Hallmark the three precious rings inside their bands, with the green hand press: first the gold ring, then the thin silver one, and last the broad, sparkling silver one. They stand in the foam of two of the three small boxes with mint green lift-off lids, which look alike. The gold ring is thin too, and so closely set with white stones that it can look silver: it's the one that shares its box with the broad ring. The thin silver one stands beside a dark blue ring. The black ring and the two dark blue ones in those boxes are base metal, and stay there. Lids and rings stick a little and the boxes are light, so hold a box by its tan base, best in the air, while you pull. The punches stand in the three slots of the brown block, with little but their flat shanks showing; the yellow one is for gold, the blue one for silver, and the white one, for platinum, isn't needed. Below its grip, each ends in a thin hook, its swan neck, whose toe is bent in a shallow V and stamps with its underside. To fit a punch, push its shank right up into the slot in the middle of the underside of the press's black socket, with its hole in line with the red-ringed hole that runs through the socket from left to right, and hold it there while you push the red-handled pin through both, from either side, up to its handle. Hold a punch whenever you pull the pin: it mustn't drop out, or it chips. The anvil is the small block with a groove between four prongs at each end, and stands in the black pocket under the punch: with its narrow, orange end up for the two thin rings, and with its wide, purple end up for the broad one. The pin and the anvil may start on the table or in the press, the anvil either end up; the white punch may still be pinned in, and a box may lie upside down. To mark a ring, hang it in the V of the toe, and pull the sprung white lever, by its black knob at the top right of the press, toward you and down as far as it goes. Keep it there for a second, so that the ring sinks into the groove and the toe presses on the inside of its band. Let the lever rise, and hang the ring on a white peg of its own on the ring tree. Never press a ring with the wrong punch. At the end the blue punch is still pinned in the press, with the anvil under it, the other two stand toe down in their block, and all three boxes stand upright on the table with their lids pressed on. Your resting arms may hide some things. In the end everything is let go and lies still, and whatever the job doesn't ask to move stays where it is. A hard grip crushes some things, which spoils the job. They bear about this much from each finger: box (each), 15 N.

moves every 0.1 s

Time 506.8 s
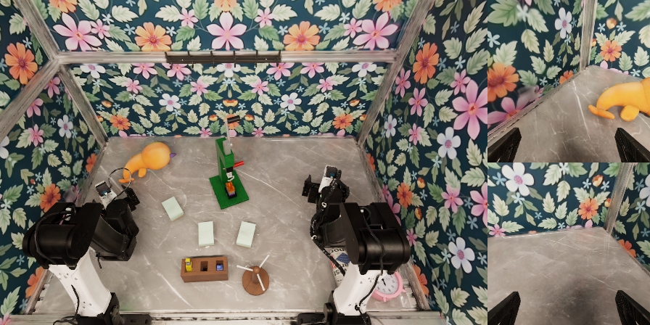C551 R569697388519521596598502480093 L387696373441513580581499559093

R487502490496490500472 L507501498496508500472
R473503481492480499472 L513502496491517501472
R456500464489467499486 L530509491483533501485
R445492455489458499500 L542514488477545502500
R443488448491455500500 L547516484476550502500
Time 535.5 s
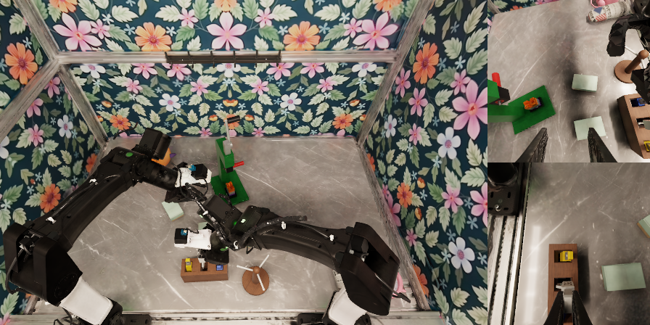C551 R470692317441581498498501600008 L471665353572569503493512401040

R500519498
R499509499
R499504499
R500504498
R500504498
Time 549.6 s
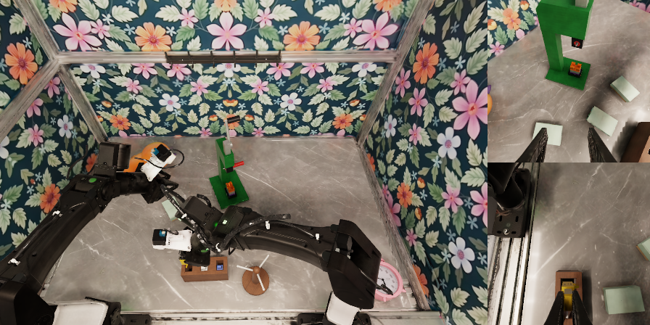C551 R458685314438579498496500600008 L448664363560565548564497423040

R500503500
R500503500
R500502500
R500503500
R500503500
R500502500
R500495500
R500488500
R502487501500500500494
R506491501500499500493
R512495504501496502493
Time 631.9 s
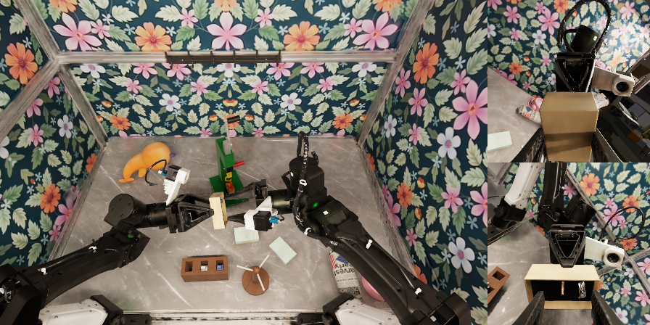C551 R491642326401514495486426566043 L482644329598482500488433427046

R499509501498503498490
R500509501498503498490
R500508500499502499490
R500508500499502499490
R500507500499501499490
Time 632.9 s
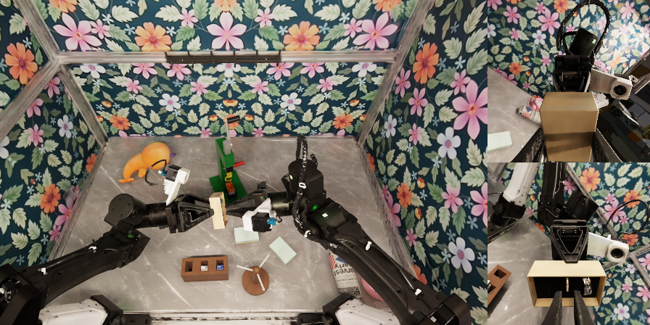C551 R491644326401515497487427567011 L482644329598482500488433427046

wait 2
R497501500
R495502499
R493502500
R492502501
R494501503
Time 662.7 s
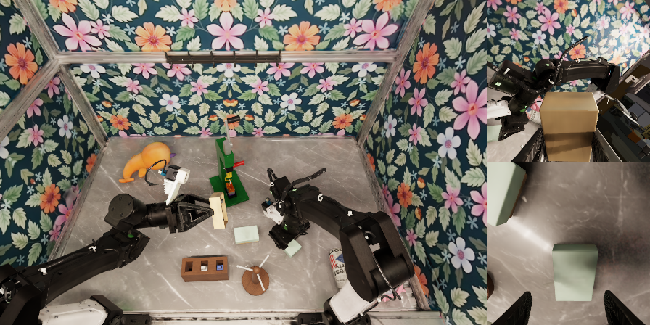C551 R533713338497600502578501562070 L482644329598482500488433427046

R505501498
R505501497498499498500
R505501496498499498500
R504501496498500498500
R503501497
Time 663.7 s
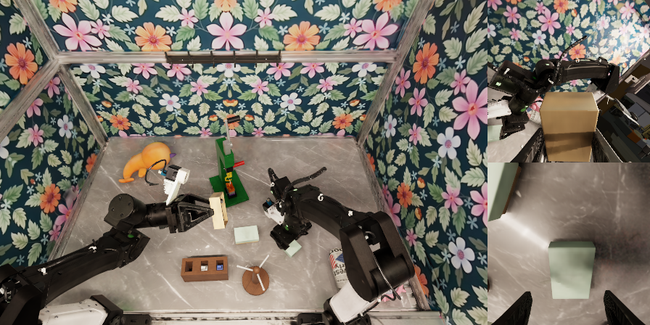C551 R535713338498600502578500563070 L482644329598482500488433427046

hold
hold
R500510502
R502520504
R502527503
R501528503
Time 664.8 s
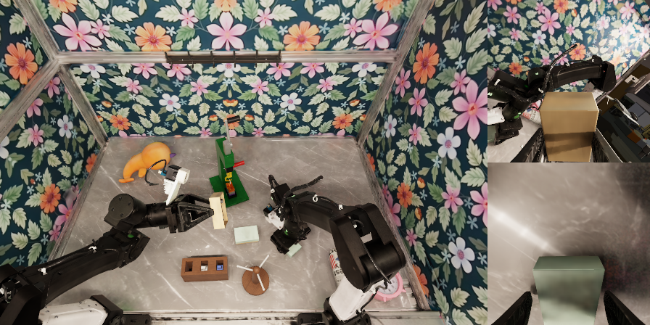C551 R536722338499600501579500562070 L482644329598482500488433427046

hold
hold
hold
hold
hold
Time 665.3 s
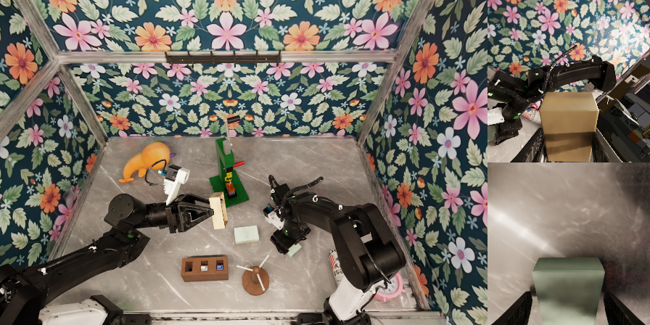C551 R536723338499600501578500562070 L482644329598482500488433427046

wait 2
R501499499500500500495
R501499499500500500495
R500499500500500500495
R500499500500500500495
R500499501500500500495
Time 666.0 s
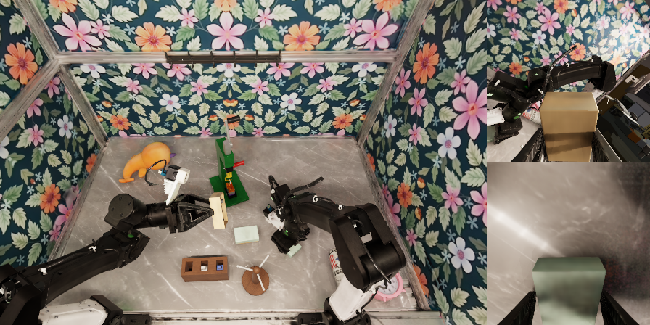C551 R536723338499600501578500562062 L482644329598482500488433427046

R500499501500500500495
R499499501500500501495
R499499502501500501495
R499499502501500501495
R499499501501500501495
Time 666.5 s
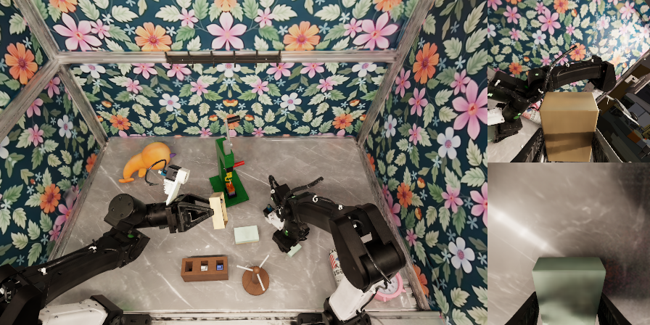C551 R536723338499600501578500562053 L482644329598482500488433427046

R499499501500500500495
hold
hold
hold
R499499501501500501508
hold
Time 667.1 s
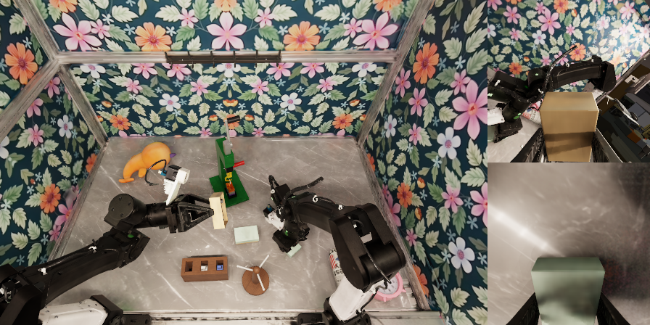C551 R536723338499600501578500562052 L482644329598482500488433427046

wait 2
R500487499499500500500
R499475497
R490459494499501508500
R482448490499501514500
R473441487499501521500
R468438485500501525500
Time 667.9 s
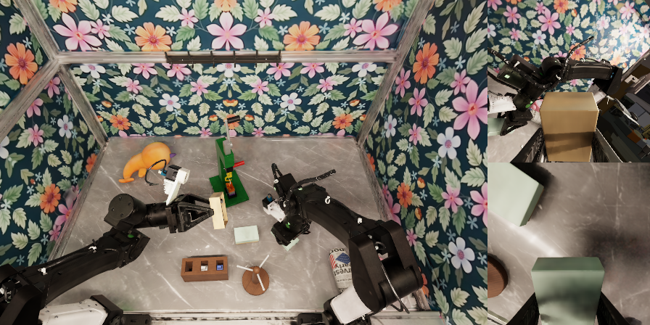C551 R531706338486599505577508563052 L482644329598482500488433427046

R464438485500501528500
R462437485501501529500
R461435486501500530500
R461434486501500531500
R462432486501499531500
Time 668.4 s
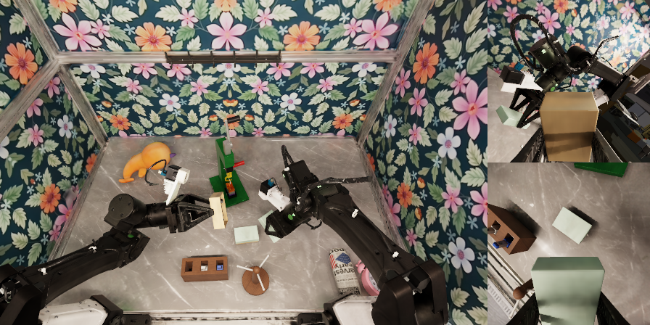C551 R520684335457589511572527563052 L482644329598482500488433427046

R463430485502498531500
R463428485502497531500
R463427485502496532500
R464427485502494531500
R465427486503493530500
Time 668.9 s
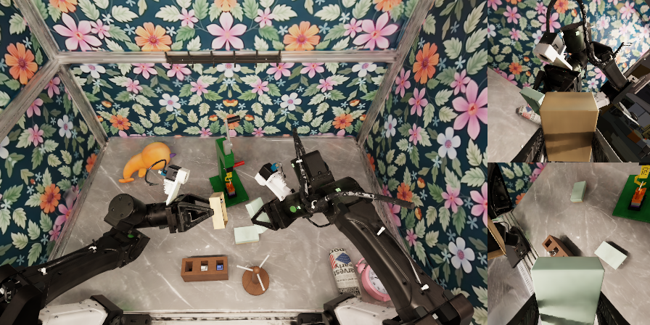C551 R509657330427566514557549567052 L482644329598482500488433427046

R467434490504492527500
R469441492504492524500
R473454496503494518500
R475463499503496514500
R475475498503496510500
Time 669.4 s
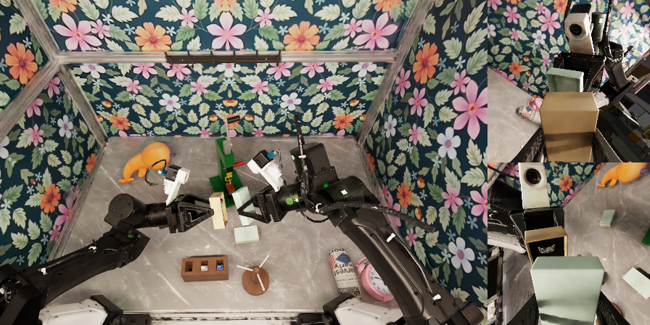C551 R500642327414549511542557571052 L482644329598482500488433427046

R474485497502495507500
R480490499501496505500
R487493503501499504500
R492493506502500504500
R494493505502500503500
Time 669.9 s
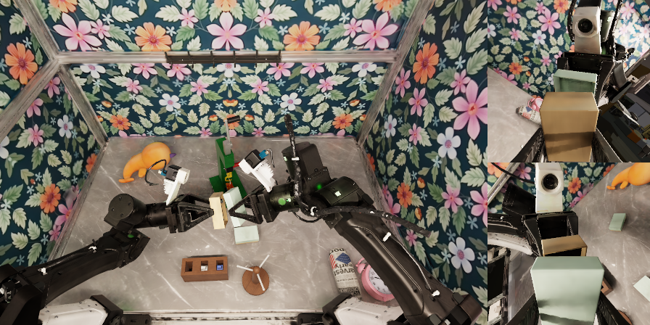C551 R496641326412547508537559572052 L482644329598482500488433427046

R494494504502500503500
R495495504502500502500
R495496504
R497498503
R498499502
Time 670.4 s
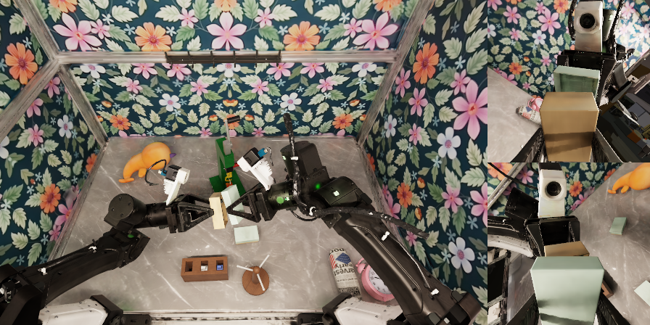C551 R494639327411545508536558573052 L482644329598482500488433427046

hold
hold
hold
hold
R498500499
R495500497499500501500
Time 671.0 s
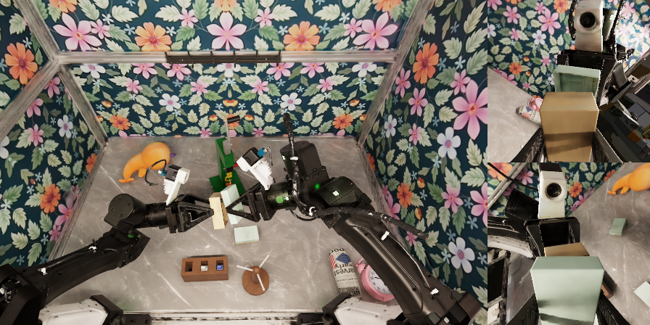C551 R494639327411545509536558573052 L482644329598482500488433427046

R491501497
R489502499
R492507500
R495512502
R500518502
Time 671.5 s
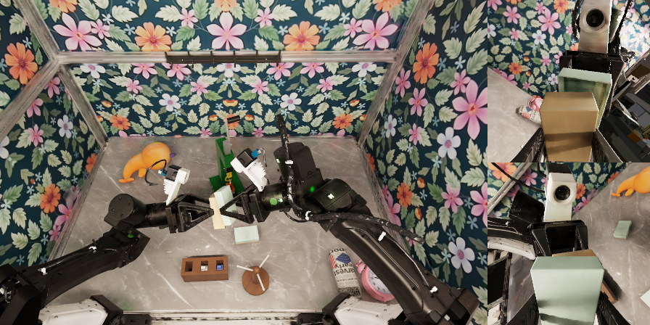C551 R490639326410543508535558574052 L482644329598482500488433427046

R502520502
R504519500
R505514500
R505511499
R504511499500500501500
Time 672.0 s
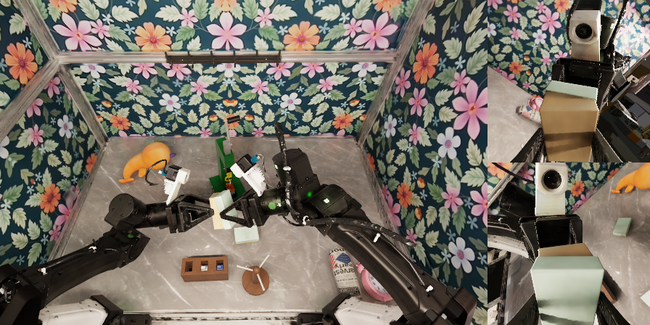C551 R490644326410543508534558574052 L482645329598483500488432427046

R502511499499498504500
R501512499498497507500
R500512499498496511500
R499512500498495513500
R498511500498495514500
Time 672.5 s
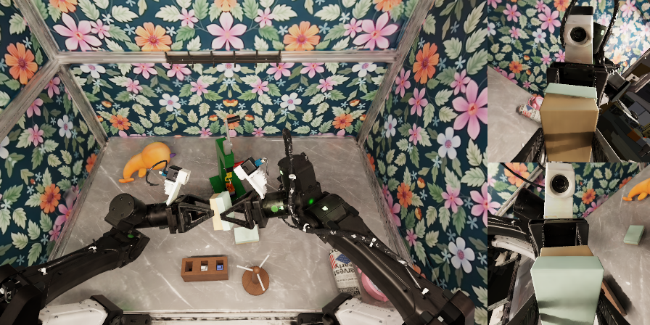C551 R490645326404529503522563575052 L482645329599483500488433427046

R497510500497495514500 L500498501
R497509500497496512500 L500498501
R497508501497497510500 L500497501
R497505501498498506500 L500498501
R497503500498499503500 L500498501
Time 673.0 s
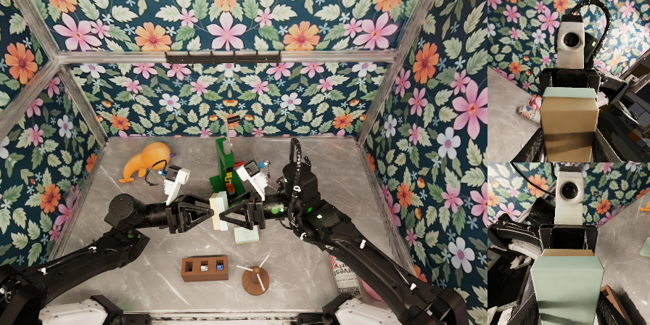C551 R488645326401515499509565575052 L482644329598482500488433427046

R498501501
R499500501
R499502501 L500503500
R499502501 L500503500
R499502501 L501502500
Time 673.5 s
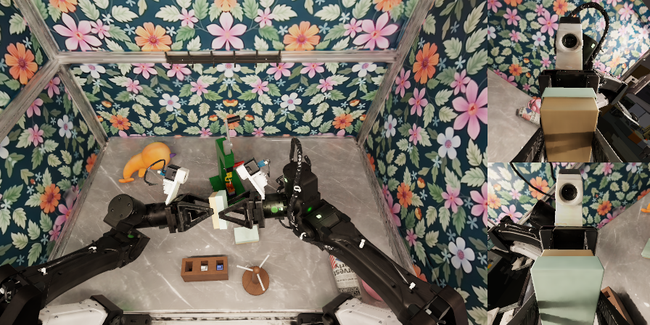C551 R488644326401514499508566575052 L482644329598482501488433426046

R499502501 L501503500
L501502500
L500502500
L500502500
hold
hold
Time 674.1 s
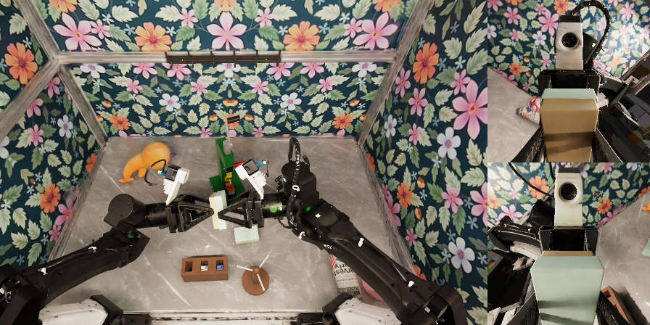C551 R487645326401514498508567574052 L482644329598482501488433427046

hold
hold
hold
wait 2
R497499500
R493499500
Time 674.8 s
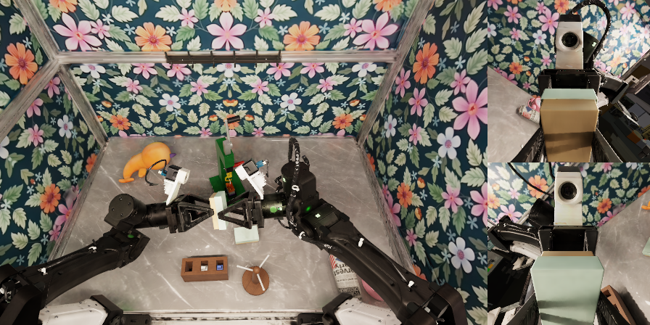C551 R487645326401515498509567573052 L482645329598482500488433427046

R492499501
R492499501
R494499500
R496499499
R499499499
R503498499
R502498499
R502499500
R501499498
R501499498
R501498498
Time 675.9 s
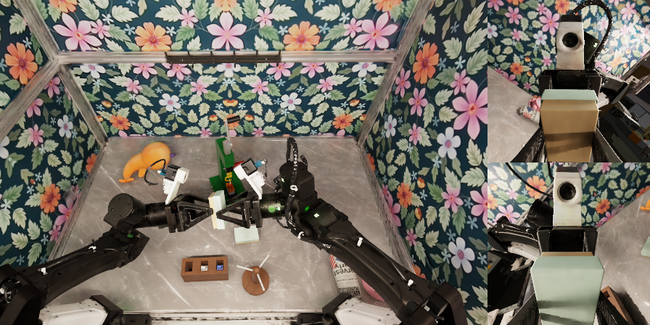C551 R487645326401515499510567574052 L481644329598482501489433427046

R501498498
R501498498
hold
hold
L500500500500500500521
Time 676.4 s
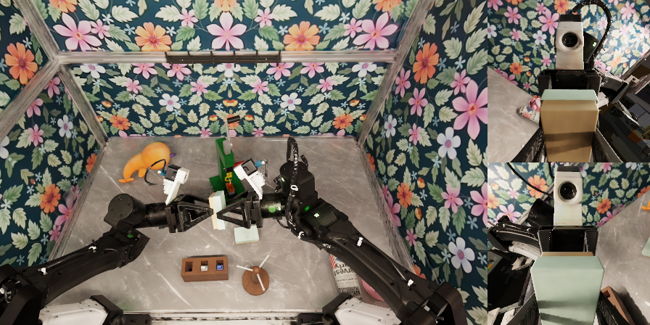C551 R487645326401515498509567574052 L481644329598482500488433427050

L500500500500500500521
L500500501500500500513
L499500502
L499500502
L499501502
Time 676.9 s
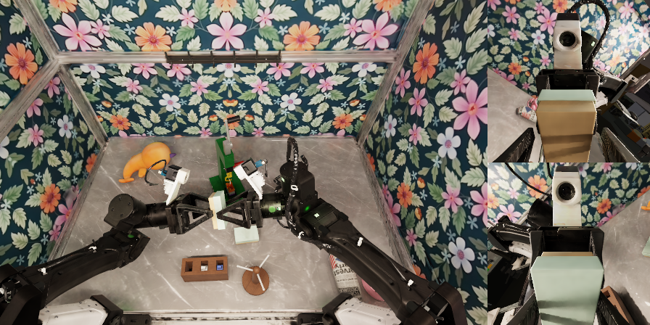C551 R487645326401515498509567574052 L482644328598482500488433427066

L487505502
L475508502499499501500
R495517509497502490500 L469518508499492505500
R491535518494505481500 L470528510498487509500
R485557525492507468500 L471533510501479514500
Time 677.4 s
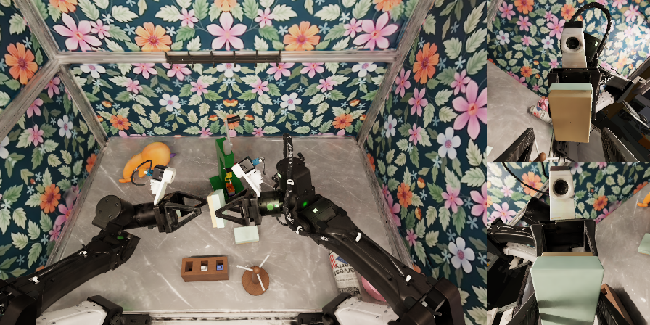C551 R485647329403522500515567572052 L473645331598485508496436423066

R483577527490508459500 L470541514503472519500
R485586523490507453500 L465548517503466524500
R490587521492506450500 L460555519503462528500
R494585519495504449500 L453559519502460532500
R498582517497501448500 L448562517501459535500
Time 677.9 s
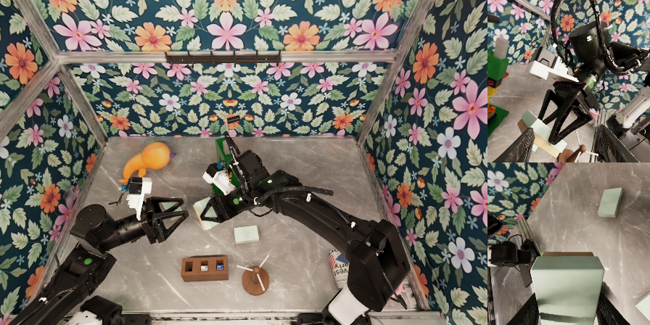C551 R474672339427568500552556564052 L461650332589501545540453421066

R502582515498499447500 L442559513500460538500
R506581513499498445500 L438555510500461540500
R505580511502497447500 L439544505501466538500
R504578510503495449500 L440533502501469537500
R502573508504495458500 L451522499501476530500
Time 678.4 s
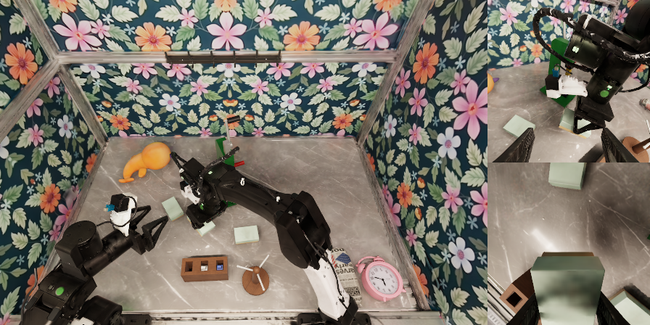C551 R465700346473596500571520568052 L442660333557524578582483445066

R500568508505495466500 L462515497501482523500
R511555503503497475500 L476514497499489515500
R516543500501498482500 L485512498498493510500
R520532496499499487500 L492508499498496506500
R519529494498499489500 L495504499499497503500
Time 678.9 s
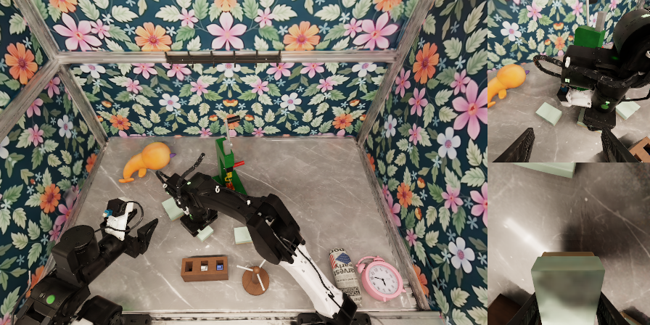C551 R463714348492600503571504570052 L436662333544531584589497455066

R518526493497499489500 L496503499
R515518495498499491500 L497502499
R513516496498499492500 L498502499
R513516496498499492500
R513516496498499492500
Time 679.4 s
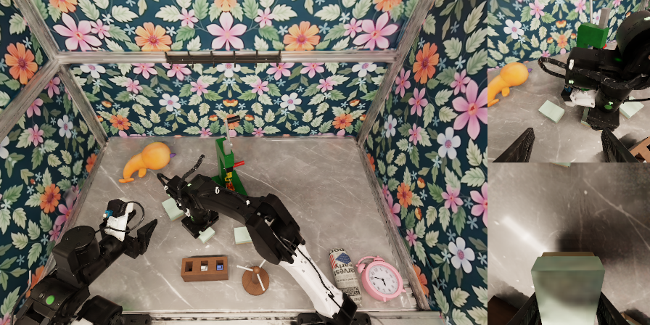C551 R464716347493600503571503570052 L435663333542533585590498457066

R513516496498499492500
R512516496498499492500
R512516495498499492500
R512515495498499492500
R510512496498499494500
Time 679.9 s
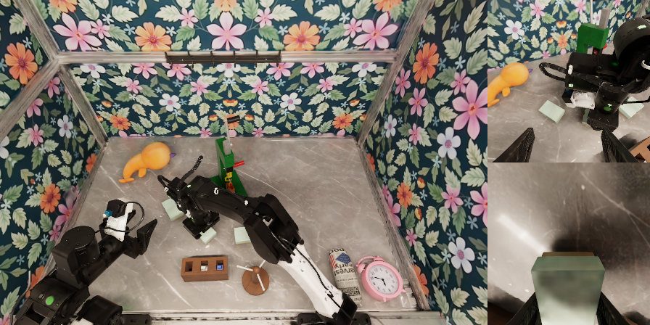C551 R465718348496600503571501571052 L435663333541532585590498457066

R507507496498500496500
R504503497
R502501498
R501501498
hold
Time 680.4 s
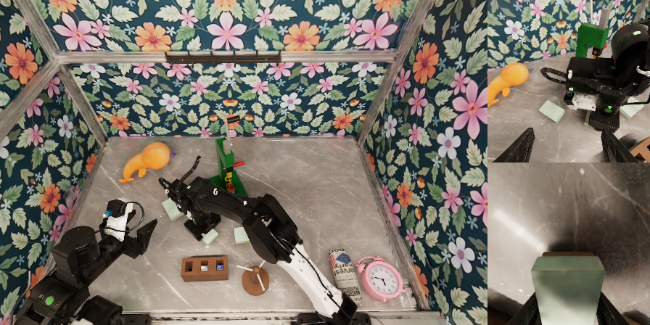C551 R467720347500600501571500571052 L435663333541532585590498457066

hold
hold
hold
R499499500500500500517 L500500500500501500495
R499499500500500500517 L500500500500501500495
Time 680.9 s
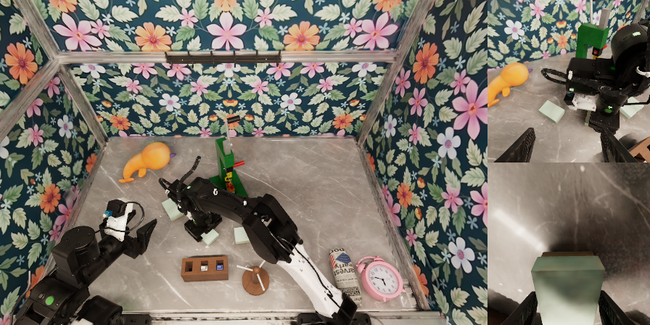C551 R467720347500600501571499571058 L435663333541532585590498457065

R499499500500500500510 L500500500500500500495
L501500500500500500495
L500500500500500500495
L499500500500500500495
L499500500500500500495
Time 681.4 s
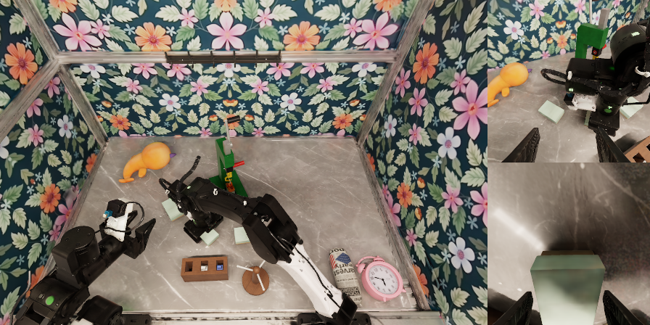C551 R467720346500600501571499571068 L435663333542532585590498457056

R498499501 L500500500500500500495
R498499501 L500500500500500500495
R498498501 L500500500500500500495
R498498501 L500500500500500500495
R499499500 L500500500500500500495
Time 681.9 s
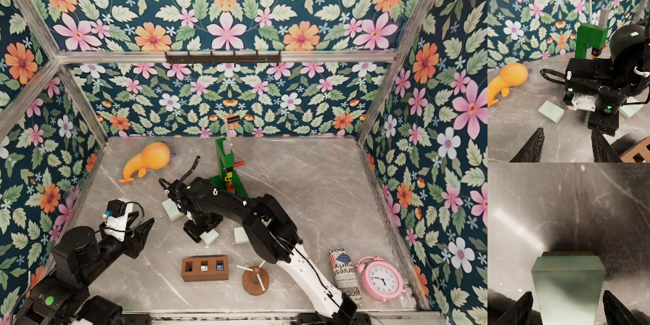C551 R467720347500600501571499571068 L435663332542532585590498456047

R499499500 L500500500500500500495
L500500500500500500495
L500500500500500500495
L500500500500500500495
L500500500500500500495
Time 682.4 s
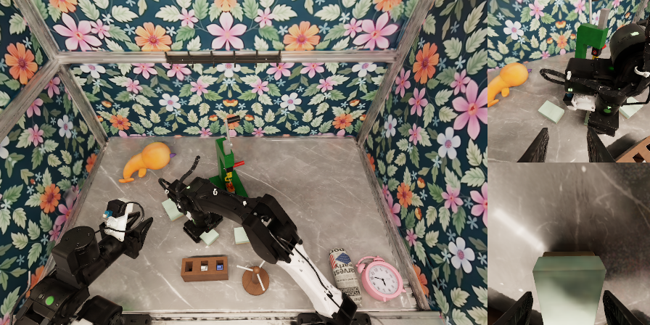C551 R467720346500600501570499571068 L435663332542532585590498456037

L500500500500500500495
L500500500500500500495
L500500500500500500495
L500500500500500500495
L500500500500500500495
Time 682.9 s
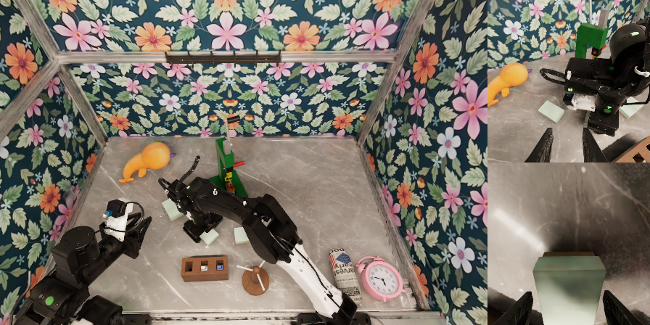C551 R467720347500600501571499571068 L435663332542532585590498456029

L500500500500500500495
L500500500500500500495
L500500500500500500495
L500500500500500500495
hold
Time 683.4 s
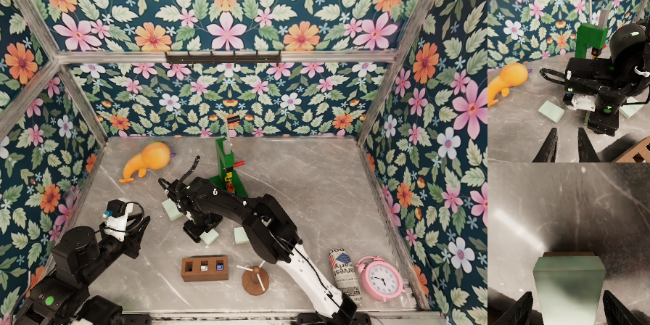C551 R467720347500600501571499571068 L435663332542532585590498456020

hold
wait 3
R501487500
R503474499500499499500
R506461506504494498500
R510454511508489497500
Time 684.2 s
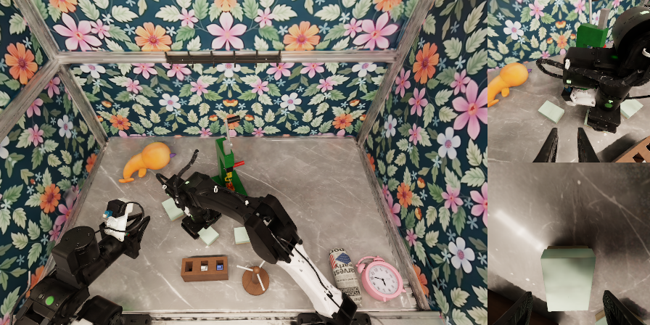C551 R466713348500600503569498572068 L435663332542532585590498456020

R522448517514483496500
R531439522519479496500
R537427526524476497500 L506501513498494499500
R539420529528475499500 L511502525496488498500
R541423533529475500500 L524508540493480498500
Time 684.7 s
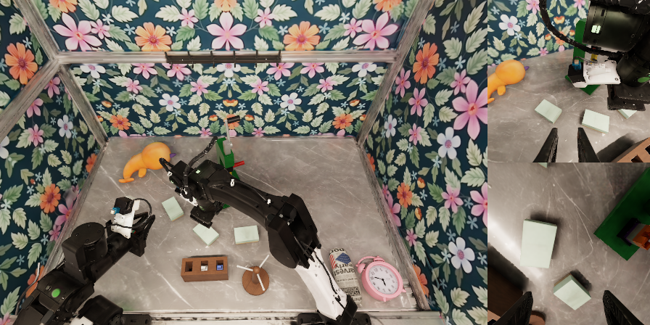C551 R475696352501598521551482584068 L438664334541535584590497457020

R540429535529475500500 L527509550493472496500
R537435538529474500500 L532508551497467496500
R535437539529473501500 L532508550501465496500
R531437543531471502500 L535507546507465497500
R528435546532470503500 L536509544510465497500
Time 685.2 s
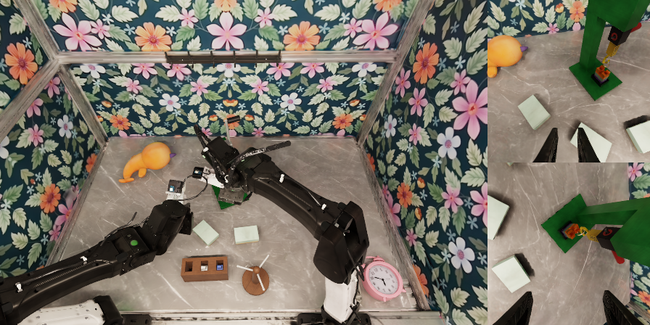C551 R493672365488586550523453586068 L459679352513552584599500485020

R521433552535467504500 L537510542514466498500
R514432555538465504500 L537514540516467499500
R504434560541465504500 L537518537518469500500
R496434562544465504500 L538522535519472500500
R484446561542467504500 L536526534519475501500
